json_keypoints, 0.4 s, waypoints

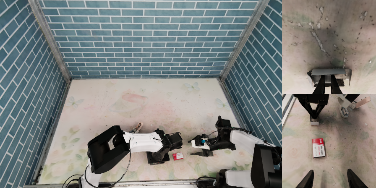R 178 -198 63, 10 78 -61, 98 3 19, 56. L 132 -15 17, 1 0 -100, 11 -99 0, 11. Camera -142 87 880, 64 -3 -77, -3 -100 2
{"right": {"points": [166.3, -292.3, 136.9, 140.6, -199.2, 56.1, 215.3, -197.1, 70.6]}, "left": {"points": [131.5, -14.7, 136.6, 134.0, -30.5, 16.7, 130.5, 0.4, 16.6]}}

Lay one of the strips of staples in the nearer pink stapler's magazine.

{"right": {"points": [166.4, -292.3, 136.9, 140.9, -199.1, 56.2, 215.5, -197.1, 70.8]}, "left": {"points": [131.7, -16.4, 155.5, 133.8, -31.2, 35.5, 130.9, -2.3, 35.4]}}
